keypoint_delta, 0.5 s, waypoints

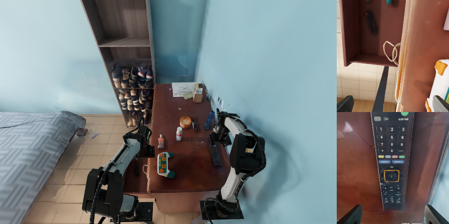R 319 750 426, 0 100 -9, 100 0 -3, 75. L -152 746 353, -3 99 16, 99 1 12, 94. Camera 839, 0 72 70, 100 0 0

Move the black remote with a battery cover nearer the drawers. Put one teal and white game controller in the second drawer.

R500500500504500500495500500 L566465480506498508497500509
